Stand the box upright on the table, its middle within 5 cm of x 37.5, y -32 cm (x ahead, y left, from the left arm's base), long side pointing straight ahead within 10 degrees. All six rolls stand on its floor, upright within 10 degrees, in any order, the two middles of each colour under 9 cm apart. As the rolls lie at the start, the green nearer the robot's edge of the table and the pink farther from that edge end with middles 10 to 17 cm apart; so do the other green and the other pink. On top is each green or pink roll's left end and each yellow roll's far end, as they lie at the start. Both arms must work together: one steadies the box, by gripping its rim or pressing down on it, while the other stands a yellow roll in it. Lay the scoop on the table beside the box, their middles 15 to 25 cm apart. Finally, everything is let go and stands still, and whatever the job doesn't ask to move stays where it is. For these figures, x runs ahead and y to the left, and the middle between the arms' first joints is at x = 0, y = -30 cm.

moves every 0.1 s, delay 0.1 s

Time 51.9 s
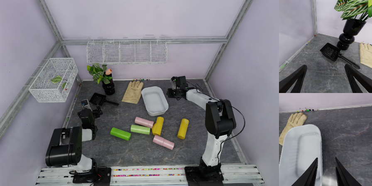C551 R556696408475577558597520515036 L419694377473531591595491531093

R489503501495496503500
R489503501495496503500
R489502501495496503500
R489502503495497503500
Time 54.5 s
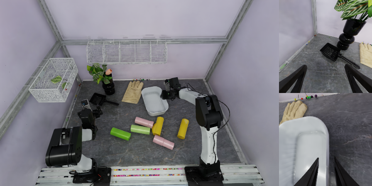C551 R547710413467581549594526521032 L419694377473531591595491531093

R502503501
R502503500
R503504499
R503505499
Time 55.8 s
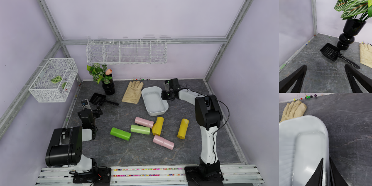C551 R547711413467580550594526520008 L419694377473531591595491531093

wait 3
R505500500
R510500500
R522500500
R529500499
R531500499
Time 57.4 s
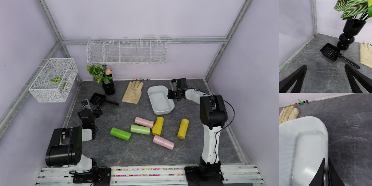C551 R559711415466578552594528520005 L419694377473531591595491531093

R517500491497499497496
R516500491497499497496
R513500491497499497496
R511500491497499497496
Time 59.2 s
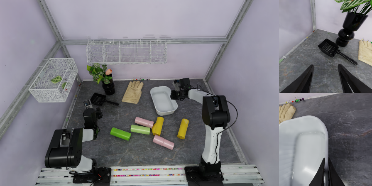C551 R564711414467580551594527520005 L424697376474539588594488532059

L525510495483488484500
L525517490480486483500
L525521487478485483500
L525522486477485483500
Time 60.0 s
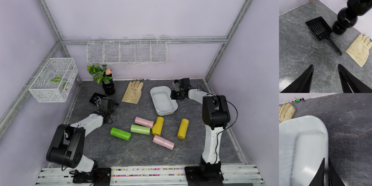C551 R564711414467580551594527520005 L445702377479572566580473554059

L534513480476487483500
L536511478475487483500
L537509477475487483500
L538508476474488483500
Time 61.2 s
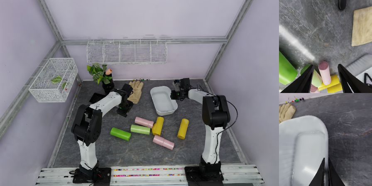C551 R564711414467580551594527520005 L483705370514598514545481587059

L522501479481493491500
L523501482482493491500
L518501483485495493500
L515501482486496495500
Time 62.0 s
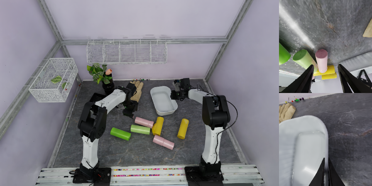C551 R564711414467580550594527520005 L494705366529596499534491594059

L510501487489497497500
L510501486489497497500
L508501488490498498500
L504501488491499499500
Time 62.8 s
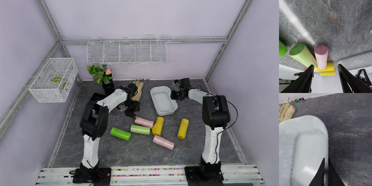C551 R564711414467580550594526519005 L498705365534594494531495595059

L500501491494500501500
L499501492496500501500
L499501495
L500500498
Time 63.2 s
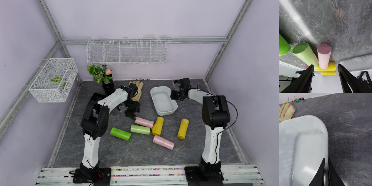C551 R564711414467580550594526519005 L498705363534594490531500595059

hold
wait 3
L503505502501501499500
L506509504503503499500
L509522503503504499500
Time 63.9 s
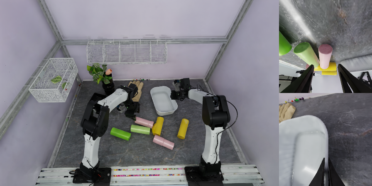C551 R564711413467580550594526519005 L498705363533594489531500595059

L511534502503504499500
L508540499501503500500
L506540498
L503529499501501500500
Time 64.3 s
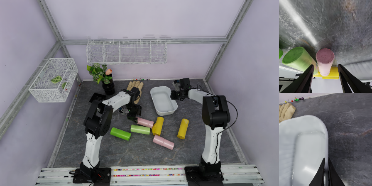C551 R564711413467580550594526519005 L501714362533594487534501594059

L501519499501501500500
L500510500
L499507500
L498506499
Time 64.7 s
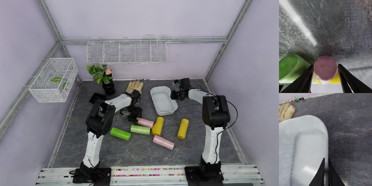C551 R564711413467580550594526519005 L501719361533594487534501594059

L498506498
L498506498
L498504499
L499502500500501500460
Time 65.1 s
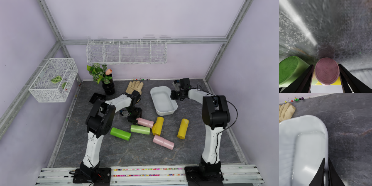C551 R564711413467580550594526519005 L501720361533594487534501594059

L500500501500501500460
L500501501500500500460
L500500501500500500462
L500500501500500500462
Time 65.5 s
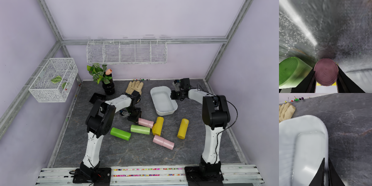C551 R564711413467580550594526519005 L501720361533594487534501594039

L500500501500500500462
L498496502
L497492503
L494481506
L492470508
L489462512
L486458512
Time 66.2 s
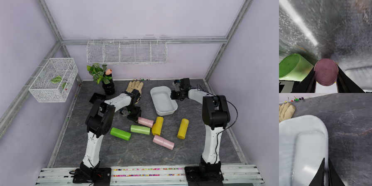C551 R564711413467580550594526519005 L500716362533594487535501594039

L487464507
L490470502
L493479497
L495485496
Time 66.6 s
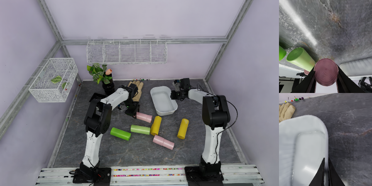C551 R564711413467580550594526519005 L498709366533594487535501594039

L496487498
L497487500
L498487501
L498487502
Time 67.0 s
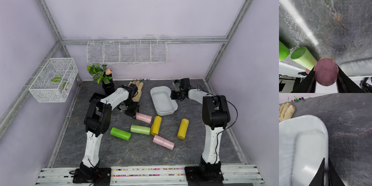C551 R564711413467580550594526519005 L497708365532594485535503593039

L499487502
L500488502
L501490501
L501492501
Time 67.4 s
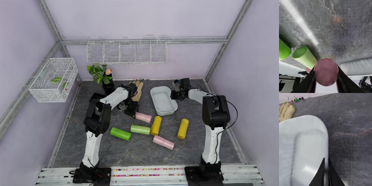C551 R564711413467580550594526519005 L496707365532594485535503594039

L501494501
L501497501
hold
hold
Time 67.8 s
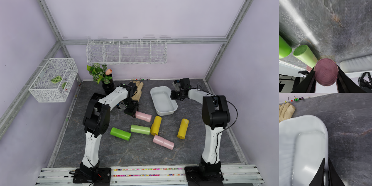C551 R564711413467580550594526519005 L497705365532594487535501594039

hold
L502499502501501500490
L503497503503503500490
L507493507507506501490
L509491510510509502490
L512487515514512504490
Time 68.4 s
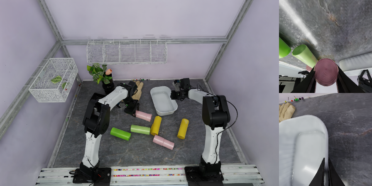C551 R564711413467580550594526519005 L497704367533594489537498593039

L516484517517515505490
L517484519519517506490
L517485520519517507490
L515487521520517508490
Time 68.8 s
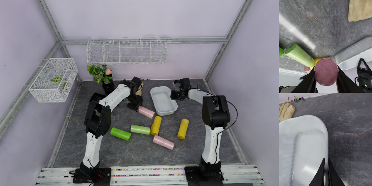C551 R564711413467580550594526519005 L503696373531595502550482585039

L515489523520517509490
L516492524520517510490
L517492527521516510490
L518495528521516511490
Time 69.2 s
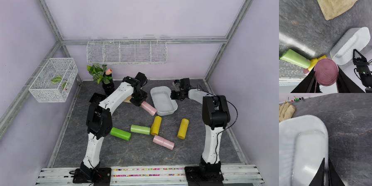C551 R564711413467580550594526519005 L508686378528594516564469570039

L519497529521515512490
L521496532522515512490
L522494534523515511490
L522491535524514511490
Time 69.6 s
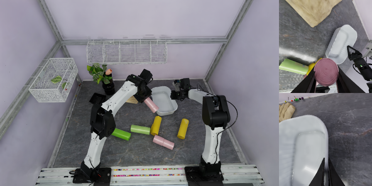C551 R564711413467580550594526519005 L513680384525592530577462551039

L523490536525513512490
L525488538526513512490
L526487539526512512490
L525490539527511513490
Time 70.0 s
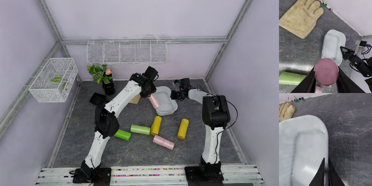C551 R564711413467580550594526519005 L519673391523586546587460530039

L524492540527510513490
L523498540528509513490
L523500543529509513490
L523504544529507513490
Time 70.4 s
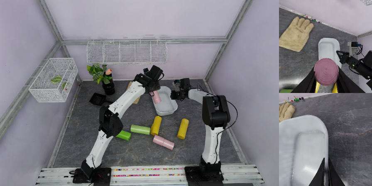C551 R564711413467580550594526519005 L525668399522576561593465510039

L522508544529506514490
L522512544530505514490
L523515544530504515490
L522514543530502514490
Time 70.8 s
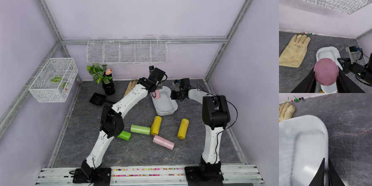C551 R564711413467580550594526519005 L529668408519564575597478494039

L523511543530501513490
L520516537527500511490
L517520533524499510490
L513528525520498506490
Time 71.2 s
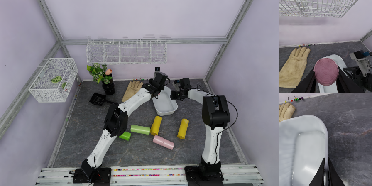C551 R564711413467580550594526519005 L534673418516549586599494485039

L512534521518497503490
L510536515514497500490
L509533511511497498490
L508527508509497496490
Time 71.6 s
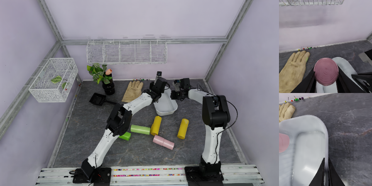C551 R564711413467580550594526519005 L535683422514541590599502484039

L506521506508497496490
L505519505507497497490
L504521504506497498490
L504523503505497499490
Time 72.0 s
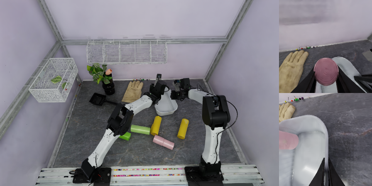C551 R564711413467580550594526519005 L536686423515539591599500484039

L504523502504497499490
L503523502504497499490
L503523502504497499490
L503522502504497499490
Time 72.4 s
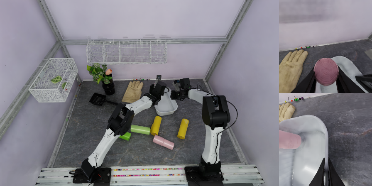C551 R564711413467580550594526519005 L536689423515539591599501484039

L503521502504497500490
L503520501503497500490
L503519501504497500490
L503518501504497499490
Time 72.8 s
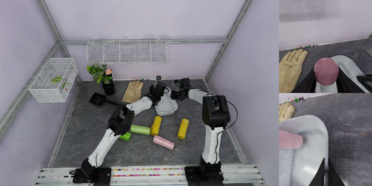C551 R564711413467580550594526519005 L536690423514539591599501484039

L503518501504497499490
L503517501504497499490
L503516502504497499490
L503516502504497499490
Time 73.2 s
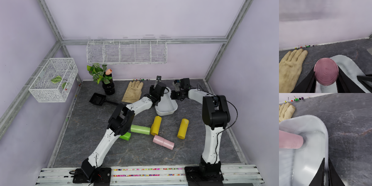C551 R564711413467580550594526519005 L536691423514538591599501484039

L503514501503498499490
L502507501503498499490
L501503502
L500503502
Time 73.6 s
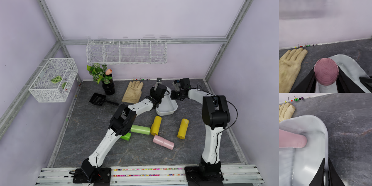C551 R564711413467580550594526519005 L537694423512536593599501487039

L500503501
L500503500
L500503500
L500503500
